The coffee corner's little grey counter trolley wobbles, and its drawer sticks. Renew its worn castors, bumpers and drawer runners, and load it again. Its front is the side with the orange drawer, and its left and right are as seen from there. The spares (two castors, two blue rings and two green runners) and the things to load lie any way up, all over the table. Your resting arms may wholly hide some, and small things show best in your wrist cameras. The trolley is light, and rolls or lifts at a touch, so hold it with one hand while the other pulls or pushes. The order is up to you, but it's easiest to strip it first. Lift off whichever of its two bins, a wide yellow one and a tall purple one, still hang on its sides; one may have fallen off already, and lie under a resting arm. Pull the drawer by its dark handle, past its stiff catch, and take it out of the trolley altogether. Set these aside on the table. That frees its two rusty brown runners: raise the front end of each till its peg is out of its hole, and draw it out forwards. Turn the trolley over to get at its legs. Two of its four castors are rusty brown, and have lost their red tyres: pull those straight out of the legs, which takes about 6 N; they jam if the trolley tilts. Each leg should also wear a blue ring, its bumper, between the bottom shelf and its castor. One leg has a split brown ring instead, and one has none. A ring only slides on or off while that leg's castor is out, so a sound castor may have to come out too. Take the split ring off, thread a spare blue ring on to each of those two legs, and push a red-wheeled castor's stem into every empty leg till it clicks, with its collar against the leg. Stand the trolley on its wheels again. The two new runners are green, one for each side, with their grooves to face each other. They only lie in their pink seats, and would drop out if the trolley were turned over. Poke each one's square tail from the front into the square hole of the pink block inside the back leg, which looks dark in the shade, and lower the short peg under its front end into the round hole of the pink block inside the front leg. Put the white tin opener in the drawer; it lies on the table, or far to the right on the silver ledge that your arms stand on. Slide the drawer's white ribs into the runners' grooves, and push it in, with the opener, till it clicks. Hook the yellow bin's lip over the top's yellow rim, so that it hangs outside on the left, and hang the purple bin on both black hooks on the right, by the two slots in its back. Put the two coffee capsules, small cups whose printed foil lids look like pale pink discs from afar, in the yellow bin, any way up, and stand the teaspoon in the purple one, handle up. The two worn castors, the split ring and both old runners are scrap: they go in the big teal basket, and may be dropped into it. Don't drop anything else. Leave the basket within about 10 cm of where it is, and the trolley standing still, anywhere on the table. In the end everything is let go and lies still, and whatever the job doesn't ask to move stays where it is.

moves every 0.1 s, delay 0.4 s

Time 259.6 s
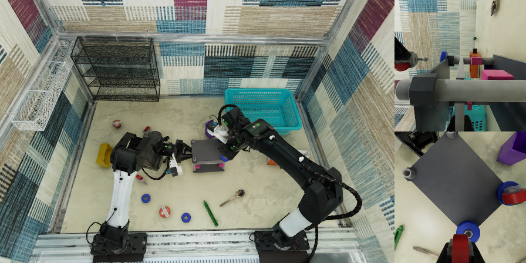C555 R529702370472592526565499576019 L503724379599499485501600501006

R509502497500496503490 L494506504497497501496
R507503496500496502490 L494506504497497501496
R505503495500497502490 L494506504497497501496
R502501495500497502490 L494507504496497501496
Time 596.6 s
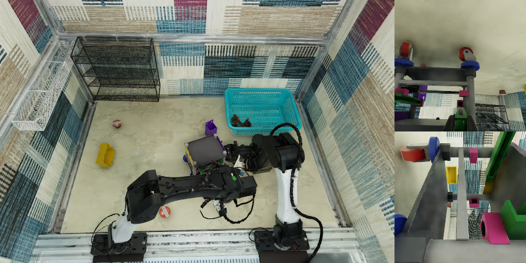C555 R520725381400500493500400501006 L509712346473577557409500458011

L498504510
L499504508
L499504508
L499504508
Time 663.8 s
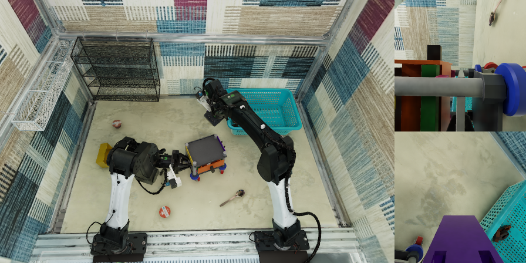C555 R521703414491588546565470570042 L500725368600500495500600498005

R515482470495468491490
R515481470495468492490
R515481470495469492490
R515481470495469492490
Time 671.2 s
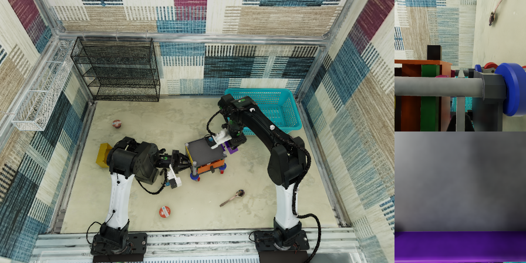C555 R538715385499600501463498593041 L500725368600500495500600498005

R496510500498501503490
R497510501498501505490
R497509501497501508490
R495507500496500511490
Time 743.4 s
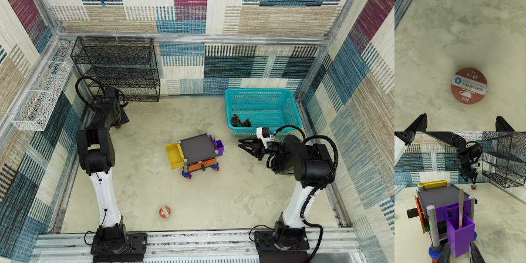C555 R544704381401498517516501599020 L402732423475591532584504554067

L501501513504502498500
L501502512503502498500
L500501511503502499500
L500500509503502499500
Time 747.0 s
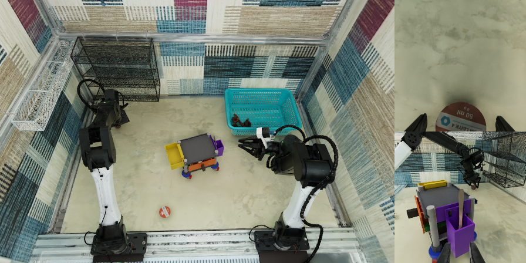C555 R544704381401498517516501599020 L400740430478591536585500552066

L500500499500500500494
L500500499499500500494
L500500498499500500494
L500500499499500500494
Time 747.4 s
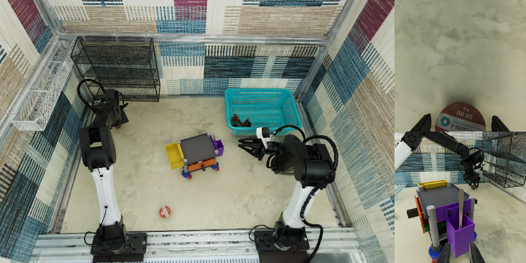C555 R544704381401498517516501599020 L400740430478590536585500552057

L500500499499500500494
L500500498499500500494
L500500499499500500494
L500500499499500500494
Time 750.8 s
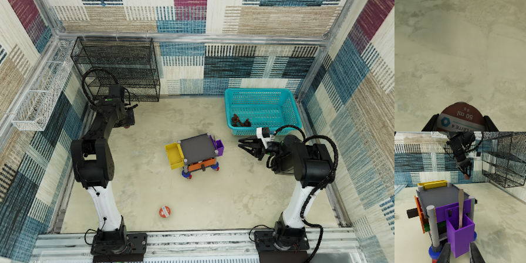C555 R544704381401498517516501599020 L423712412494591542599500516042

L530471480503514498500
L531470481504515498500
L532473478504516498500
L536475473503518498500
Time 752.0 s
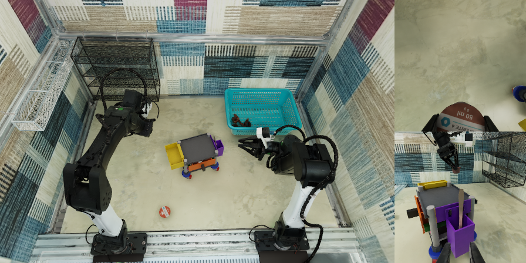C555 R544704381401498517516501599020 L451699391514590541595499470042

L533490475503517497500
L527489482504514496500
L523489486504511496500
L521488488504509496500
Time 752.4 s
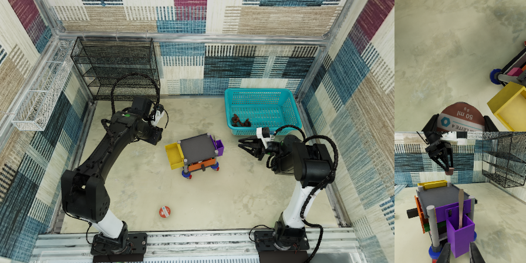C555 R544704381401498517516501599020 L462700382522590537588498453042

L521487491505509496500
L518486493505508496500
L516487494505507495500
L515486496505506495500
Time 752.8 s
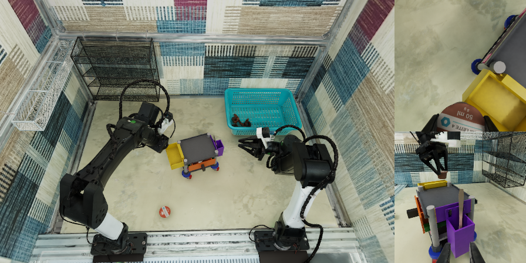C555 R544704381401498517516501599020 L468701376525591533582498443042

L516486495505506495500
L517486495505506495500
L515486496504505495500
L512486497504504496500
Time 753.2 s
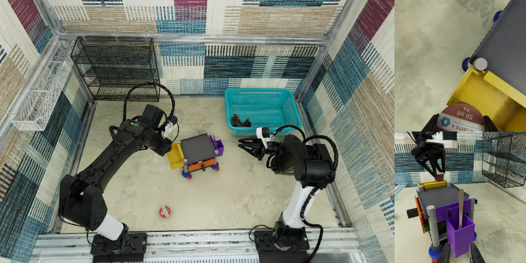C555 R544704381401498517516501599020 L471702374527591532579498439042

L510486499504503496500
L509486499504503496500
L508486500504502496500
L508486500504502496500
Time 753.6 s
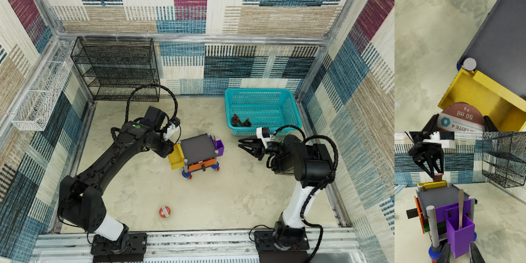C555 R544704381401498517516501599020 L473702373529590532577498436042

L507487500504502496500
L505490501503501497500
L503493502
L502497502
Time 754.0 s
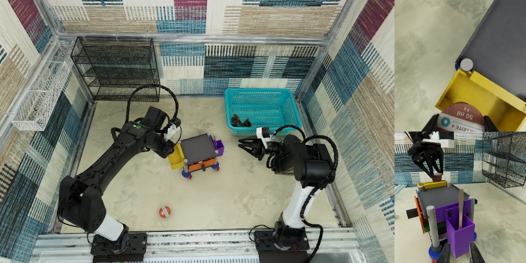C555 R544704381401498517516501599020 L474701372530590532576498436042

L501498502
L501498502
L501498502
L501498502
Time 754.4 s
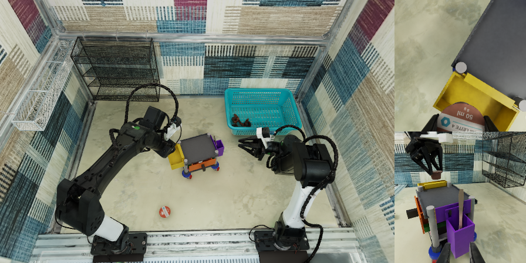C555 R544704381401498517516501599020 L475699372532588534576497435042

L500498502
L500498502
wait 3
L499502500
hold
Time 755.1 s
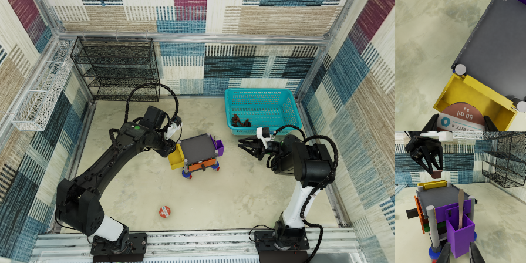C555 R544704381401498517516501599020 L475698373533588535576498435042

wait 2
L502506503
L505508506499501502500
L506510508
L506509507
L503509504
L502508503
L501511502
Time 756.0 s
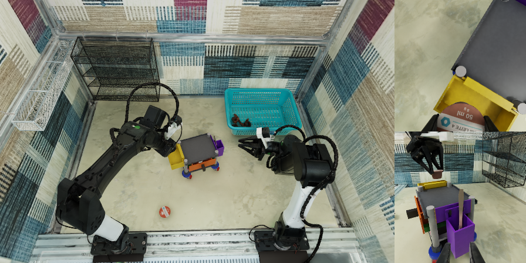C555 R544704381401498517516501599020 L476699374533588534575497434042

L500514501
L499518499
L498517497498500502500
L498515497498500503500
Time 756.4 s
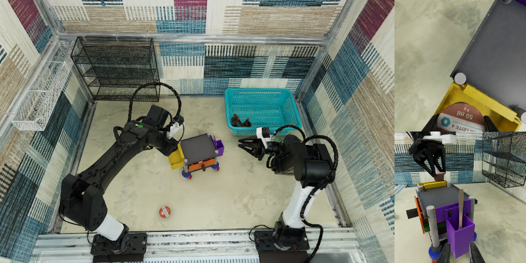C555 R544704381401498517516501599020 L477700375533588535575498434042

L498513497498500502500
L498513497498499502500
L498513497498499503500
L498513496497500503500
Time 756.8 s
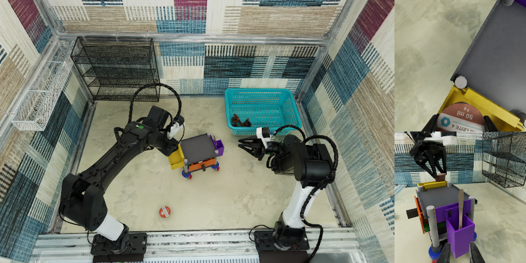C555 R544704381401498517516501599020 L477701375534587535575498434042

L498510497497500502500
L498507498
L498505499
L498503499
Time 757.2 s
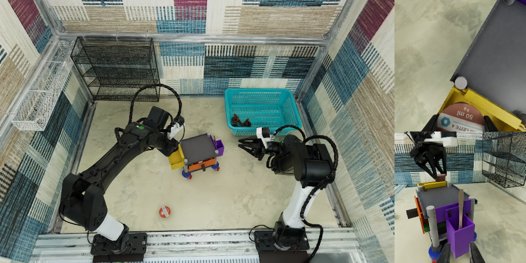C555 R544704381401498517516501599020 L477703375533588535575498434042

hold
hold
hold
hold
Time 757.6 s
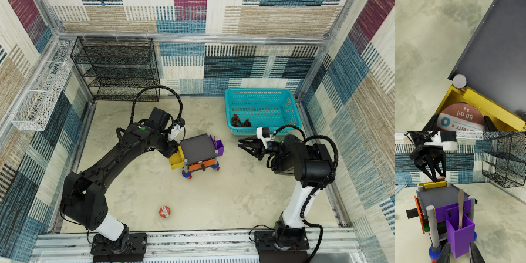C555 R544704381401498517516501599020 L477704375532589533575498434042

L500500499500500500514
L500500499500500500510
L500500499500500500505
hold
hold
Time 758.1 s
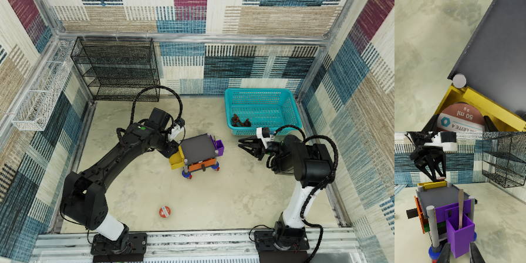C555 R544704381401498517516501599020 L477704375532589533575498434047

hold
hold
L498488500
L497478500
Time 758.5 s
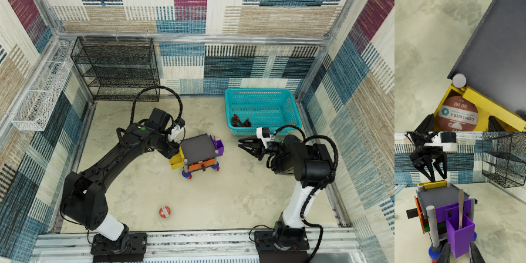C555 R544704381401498517516501599020 L477705374532589533575498434053

L497469493500500501515
L498463488500500501515
L495475473498500503509
L493487459496501505500
L492494453495500505500
L490504452494500506500
L489513454493499506500
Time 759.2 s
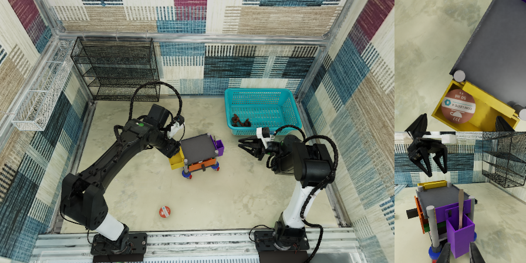C555 R544704381401498517516501599020 L476699373530590532575498434067

L489516457493498506500
L489518458494498506500
L490518460495498505500
L491518462495498505500
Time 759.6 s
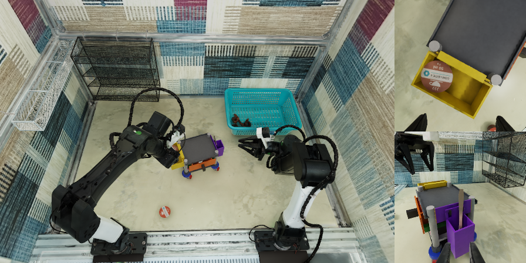C555 R544704381401498517516501599020 L476699359527593526573498431067

L491520464495498505500
L491522465496497505500
L491523467496497505500
L492524469497497504500
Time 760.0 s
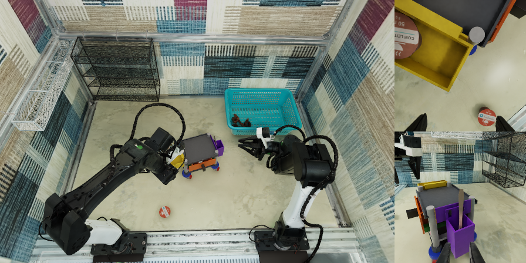C555 R544704381401498517516501599020 L473707345521596520572498430067

L494524473498497503500
L495524475498497503500
L497515484499497501500
L499512489500496501500
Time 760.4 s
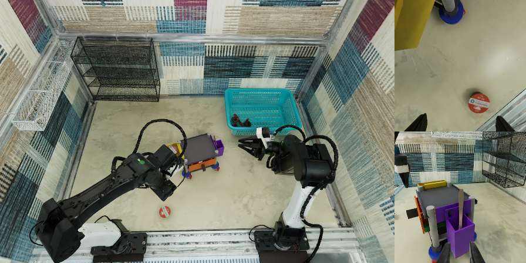C555 R544704381401498517516501599020 L471715334515598513571499430067

L499510492501496500500
L499512490
L498510491500498501500
L498507493
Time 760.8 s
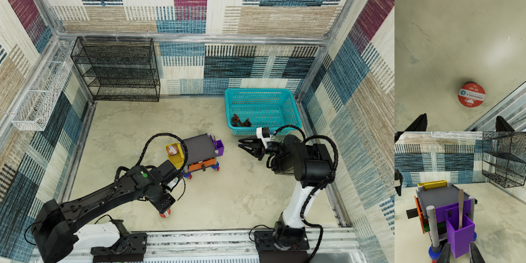C555 R544704381401498517516501599020 L470723326511599510571499430067

L499505495
L498505495
L498505495500498501500
L498505495
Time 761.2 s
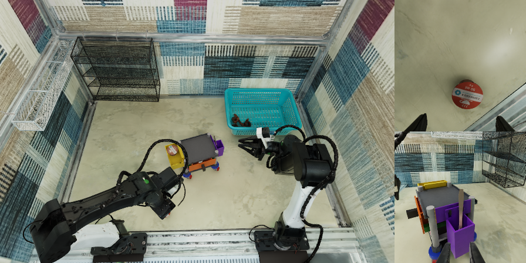C555 R544704381401498517516501599020 L470727323510599509571499430067

L498504495
L497503497
L498500499
L498499500
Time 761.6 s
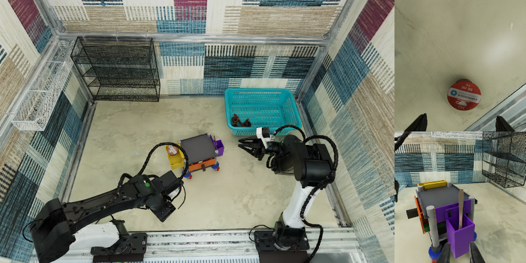C555 R544704381401498517516501599020 L470729321510599509572499430067

L498499500
L497499500
L497499499
L498499499
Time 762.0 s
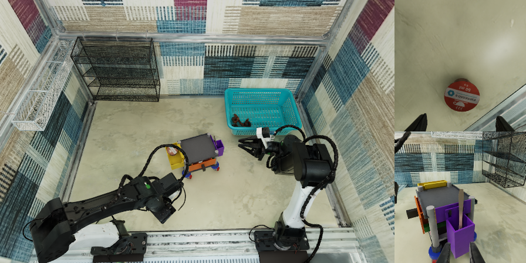C555 R544704381401498517516501599020 L469730320510599509572499430067

L498500498
L498500498
L498500499
L498500499
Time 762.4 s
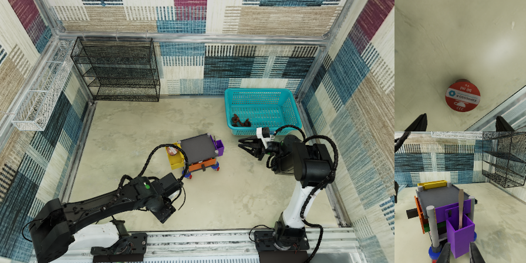C555 R544704381401498517516501599020 L469730321510599510573499431067

hold
hold
hold
hold
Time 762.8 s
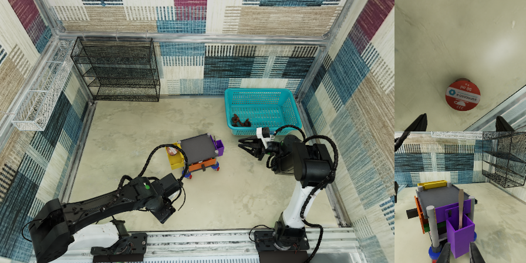C555 R544704381401498517516501599020 L469730320509599510573500431067

hold
L502508501
L503514501
L503515501
L505516502
L507513504
L507513504
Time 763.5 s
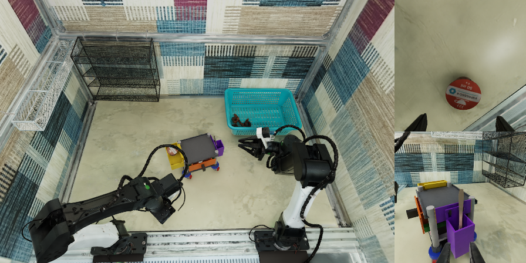C555 R544704381401498517516501599020 L468731320509599509573500431067

L507512504
L506510503502500498500
L506510504
L505510504
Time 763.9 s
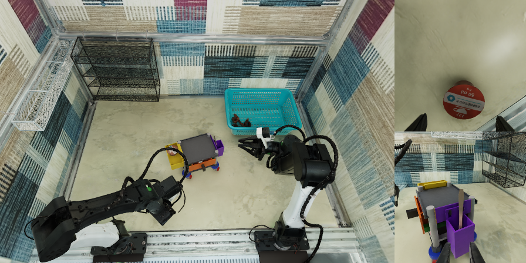C555 R544704381401498517516501599020 L468735320508599508573500431067

L505509504
L504507504
L504505503
L503503503
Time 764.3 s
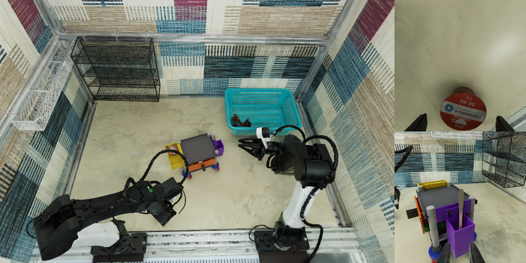C555 R544704381401498517516501599020 L469738320509599509573500431067

L503503502
L502503502
L502503501
L501503501
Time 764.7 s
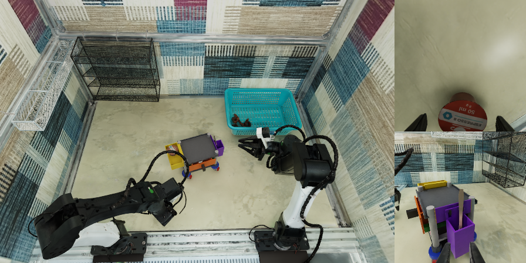C555 R544704381401498517516501599020 L470739321509599510573500431067

hold
hold
hold
hold
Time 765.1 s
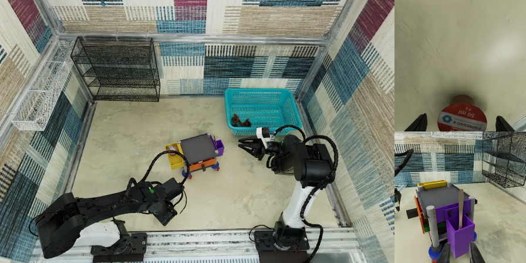C555 R544704381401498517516501599020 L470740321509599510573500431067

hold
hold
L500500500500499500495
L500500500500499500495
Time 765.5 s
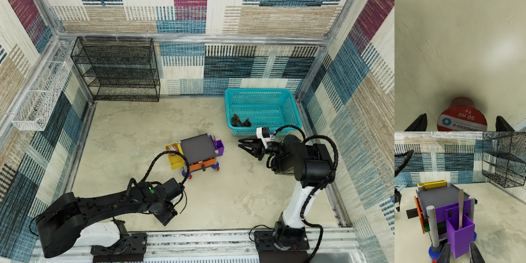C555 R544704381401498517516501599020 L470740321510599510573500431067

L500500500499499500494
L500500500499500500494
L500500500500500500494
L501499499500500499494
L501499499500500499494
L500499500500500499494
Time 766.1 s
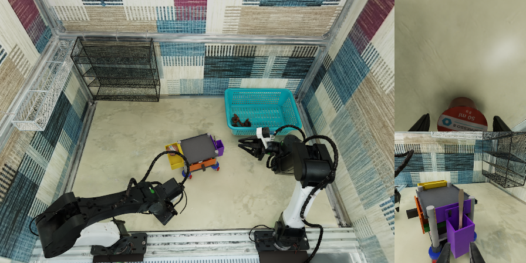C555 R544704381401498517516501599020 L470740321509599510573500431059

L500499500500500499494
L501499500500500499494
L501499500500500499494
L501499500500500499494
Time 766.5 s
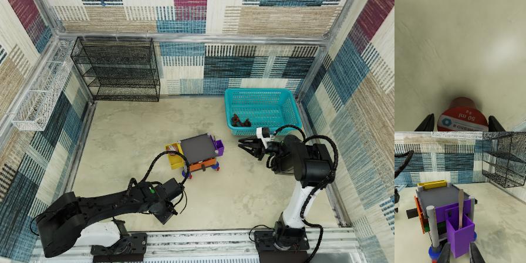C555 R544704381401498517516501599020 L470740321509599510573500431051

L501499500500500499494
L500499499500500500494
L500500499500500500495
L500500499499500500495
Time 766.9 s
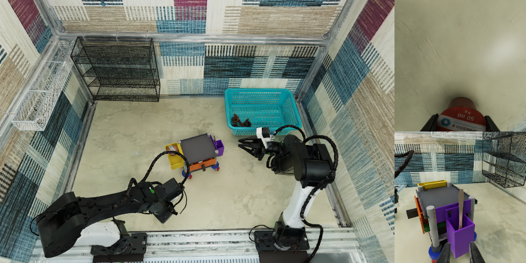C555 R544704381401498517516501599020 L470740321509599510573500431043

L500500500499500500507
hold
hold
hold
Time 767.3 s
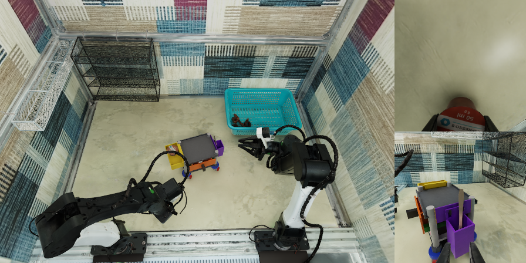C555 R544704381401498517516501599020 L470740321510599510573500431042

L500488500
L500476500
L505458507
L509446515
L510440521501499499500
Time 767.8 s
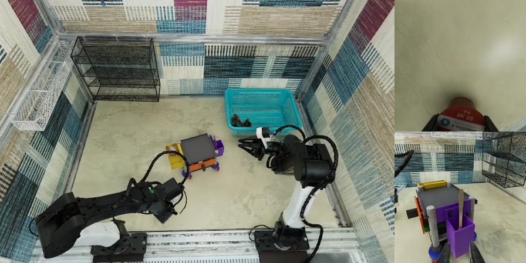C555 R544704381401498517516501599020 L470740321510599510573499432042

L508440522
L506443524498501503500
L506446526497502504500
L504450532497502504500
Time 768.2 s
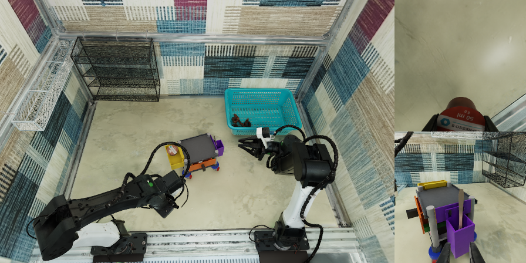C555 R544704381401498517516501599020 L474725326513598512574498433042

L504453535497503503500
L501466537498503503500
L499479534498503502500
L498489529498504502500
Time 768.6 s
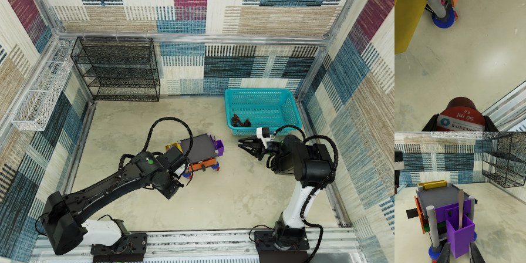C555 R544704381401498517516501599020 L478706337514598514576498435042

L499492522498504502500
L501496519499504501500
L501500517500504500500
L500503515
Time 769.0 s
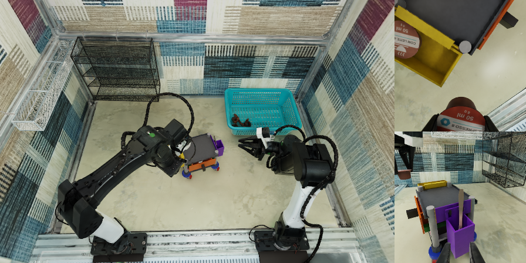C555 R544704381401498517516501599020 L478697350513598513578499437042

L501503515
L504501515502502499500
L505500516502502498500
L506499516503502498500
